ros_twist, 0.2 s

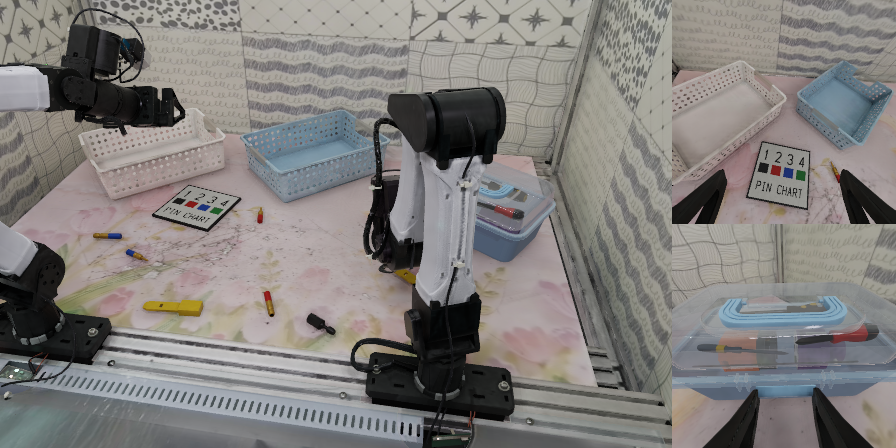R 325 -316 81, 80 -55 -24, -57 -82 -1, 45. L 359 236 230, 84 -14 -53, -8 -99 14, 94. Camera -486 -237 638, 80 13 -59, 16 -99 0

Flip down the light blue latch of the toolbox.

right_twist: {linear: {x: -0.001, y: 0.002, z: -0.003}, angular: {x: -0.04, y: -0.06, z: 0.03}}
right_gripper: {position: 0.032}
left_twist: {linear: {x: 0.000, y: 0.000, z: 0.000}, angular: {x: 0.00, y: 0.00, z: 0.00}}
left_gripper: {position: 0.094}
